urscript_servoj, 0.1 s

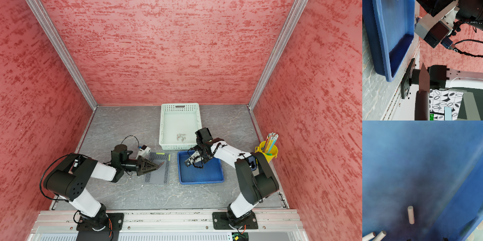R joints 23 93 53 -29 0 -103, 320 -167 40, 34 14 -93, 74 56 36, 24. L joints -18 96 21 48 73 -66, 217 65 103, -5 -99 -13, 2 -14 99, 10. Camera -133 -58 888, 64 -1 -77, -1 -100 0
servoj([0.4098, 1.6231, 0.9254, -0.4986, 0.0017, -1.7932]) # right
rq_move(191) # right
servoj([-0.3120, 1.6694, 0.3750, 0.8367, 1.2732, -1.1503]) # left
rq_move(229) # left

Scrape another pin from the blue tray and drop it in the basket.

servoj([0.4080, 1.6269, 0.9240, -0.5012, -0.0074, -1.7994]) # right
rq_move(190) # right
rq_move(255) # left
